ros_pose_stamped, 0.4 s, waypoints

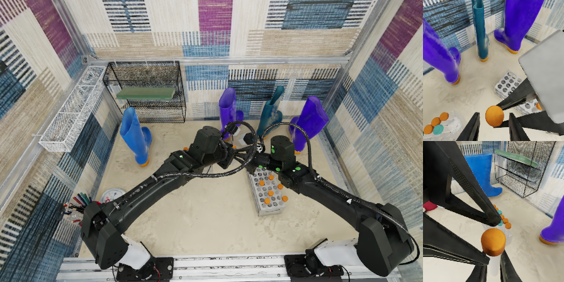R 335 -32 245, 48 82 -30, 86 -51 0, 15. L 333 -15 285, 60 -61 -51, -72 -70 0, 31. Camera -114 60 889, 62 0 -78, -2 -100 -1
right_pose: {position: {x: 0.3351, y: -0.0316, z: 0.2452}, orientation: {x: -0.700, y: -0.400, z: -0.513, w: 0.295}}
right_gripper: {position: 0.0146}
left_pose: {position: {x: 0.3326, y: -0.0148, z: 0.2850}, orientation: {x: 0.801, y: -0.338, z: 0.455, w: 0.192}}
left_gripper: {position: 0.0313}

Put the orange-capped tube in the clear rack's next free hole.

right_pose: {position: {x: 0.3351, y: -0.0316, z: 0.2452}, orientation: {x: -0.700, y: -0.401, z: -0.512, w: 0.295}}
right_gripper: {position: 0.0086}
left_pose: {position: {x: 0.3368, y: -0.0177, z: 0.2868}, orientation: {x: 0.801, y: -0.329, z: 0.463, w: 0.191}}
left_gripper: {position: 0.0310}
